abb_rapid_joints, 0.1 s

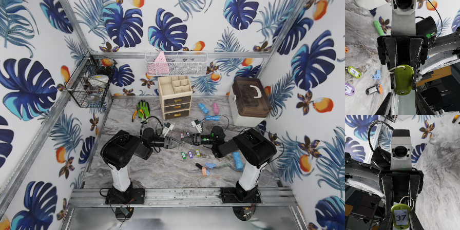R joints 26 105 31 74 -63 63, 261 -8 166, 1 100 0, 43 -1 -90, 22. L joints -27 105 29 74 68 -63, 240 12 157, -7 -100 -3, -41 0 91, 33. Camera -131 62 892, 62 -1 -79, -1 -100 0
T_ROB_R: MoveAbsJ [26.4,105.4,31.0,73.9,-62.8,63.4], vmax, fine, tool0;
T_ROB_R: g_MoveTo 21.5;
T_ROB_L: MoveAbsJ [-26.7,105.2,28.7,74.3,67.6,-63.0], vmax, fine, tool0;
T_ROB_L: g_MoveTo 32.5;

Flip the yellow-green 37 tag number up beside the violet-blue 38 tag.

T_ROB_R: MoveAbsJ [24.0,98.1,31.4,52.2,-63.2,51.9], vmax, fine, tool0;
T_ROB_R: g_MoveTo 10.5;
T_ROB_L: MoveAbsJ [-21.4,103.6,26.5,74.1,72.9,-62.0], vmax, fine, tool0;
T_ROB_L: g_MoveTo 32.4;
